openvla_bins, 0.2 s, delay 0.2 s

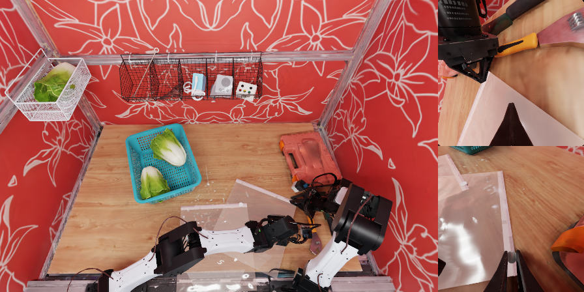R 304 221 956, -66 5 75, 54 -66 52, 15. L 251 297 899, 55 0 83, 7 100 -5, 0. Camera 913, -1 -61 -79

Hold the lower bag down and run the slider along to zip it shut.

108 121 133 128 128 128 0 128 128 128 128 128 128 0
